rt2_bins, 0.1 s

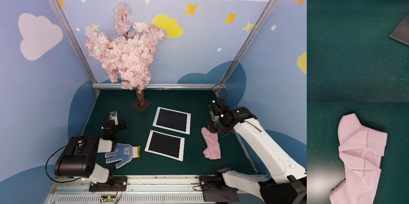R 238 -295 200, 24 -24 -94, -4 -97 24, 27. L 373 316 77, 92 7 -39, 7 -100 -1, 95. Camera -56 70 799, 64 -1 -77, -1 -100 1

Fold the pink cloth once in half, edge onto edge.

0 128 128 128 127 128 128 184 128 128 128 128 128 128 0
